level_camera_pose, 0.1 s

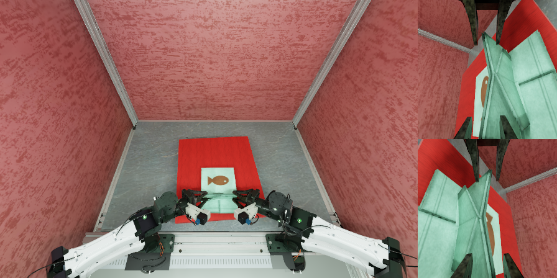R 121 711 265, -83 30 47, 0 -84 54, 31. L -11 711 263, 82 31 48, 0 84 -54, 31. Camera 887, 1 78 63, 100 -1 0
R530678316417530547500416554031 L497678316582531548500584446031

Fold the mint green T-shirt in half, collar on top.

R530678316417530547500416554032 L497678316582531548500584446032
